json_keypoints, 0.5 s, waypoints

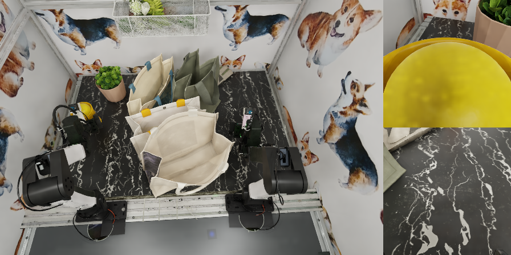R 362 -324 62, 87 -4 -49, -7 -100 -4, 91. L 399 402 107, 88 22 -42, 24 -97 1, 87. Camera -132 -48 921, 49 -3 -87, -6 -100 1
{"right": {"points": [257.6, -318.4, 119.9, 366.3, -268.4, 63.9, 358.5, -378.6, 59.4]}, "left": {"points": [292.9, 376.0, 156.7, 411.6, 350.0, 106.9, 385.8, 454.0, 106.2]}}

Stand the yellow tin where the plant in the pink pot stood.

{"right": {"points": [257.7, -318.4, 120.0, 366.5, -268.4, 64.1, 358.7, -378.6, 59.7]}, "left": {"points": [348.0, 341.9, 157.1, 460.2, 318.7, 108.3, 453.9, 385.1, 107.7]}}
